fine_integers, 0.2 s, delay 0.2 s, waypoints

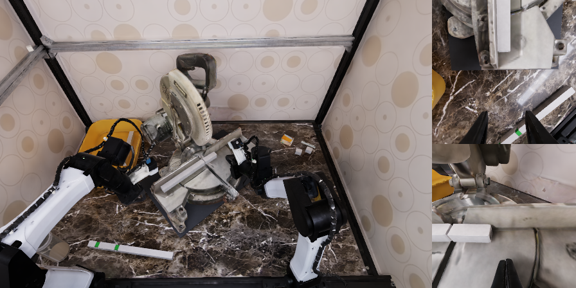R 443 -116 111, 71 60 -37, 64 -77 -3, 0. L 261 191 172, 20 -24 -95, -77 -63 0, 44. Camera -129 -65 882, 64 0 -77, -1 -100 -1
44286,-11585,11070,-21773,-7636,-14659,0,26143,19100,17193,26937,-12747,4243,4381

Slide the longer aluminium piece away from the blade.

47283,-8472,11022,-21395,-7603,-15223,0,26180,19037,17091,26958,-12742,4256,4422
